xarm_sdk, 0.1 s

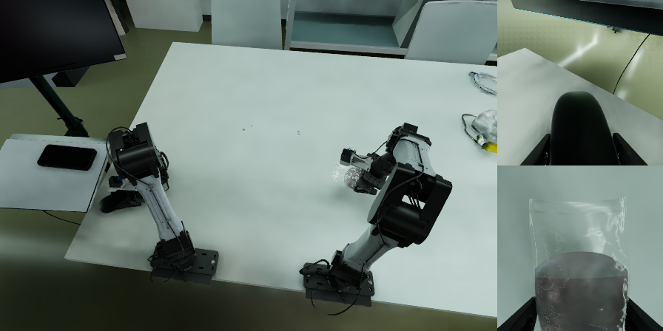R 302 -299 99, 17 21 -96, 93 -35 8, 79. L 168 517 19, -47 81 -34, 83 54 13, 59. Camera -196 4 858, 55 8 -83, 13 -99 -1
right.set_servo_cartesian([301.7, -298.9, 98.6, 175.0, -15.1, 70.5])
right.set_gripper_position(712)
left.set_servo_cartesian([168.1, 516.5, 19.4, 159.7, -68.6, 141.8])
left.set_gripper_position(529)

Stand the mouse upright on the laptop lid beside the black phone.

right.set_servo_cartesian([281.0, -337.3, 97.9, 174.8, -14.6, 63.4])
right.set_gripper_position(348)
left.set_servo_cartesian([168.1, 516.5, 19.4, 159.7, -68.6, 141.7])
left.set_gripper_position(159)
